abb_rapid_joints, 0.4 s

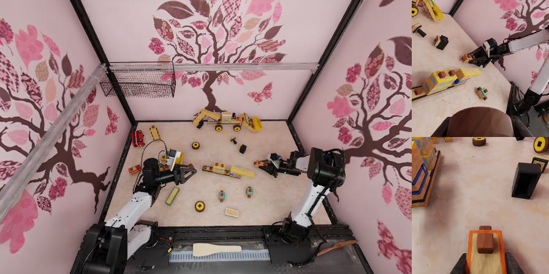R joints -21 118 52 -12 -69 -79, 362 -277 27, 41 85 -35, 91 -42 4, 31. L joints -8 61 21 23 61 -28, 245 120 198, 33 -93 -15, -66 -34 67, 51. Camera -123 63 887, 63 -1 -77, -2 -100 0
T_ROB_R: MoveAbsJ [-21.0,118.5,52.3,-11.7,-69.1,-79.5], vmax, fine, tool0;
T_ROB_R: g_MoveTo 30.9;
T_ROB_L: MoveAbsJ [-8.2,61.4,21.2,23.3,60.9,-27.7], vmax, fine, tool0;
T_ROB_L: g_MoveTo 50.9;

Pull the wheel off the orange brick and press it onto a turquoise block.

T_ROB_R: MoveAbsJ [-21.3,118.9,51.3,-11.4,-69.5,-78.8], vmax, fine, tool0;
T_ROB_R: g_MoveTo 17.8;
T_ROB_L: g_MoveTo 37.3;
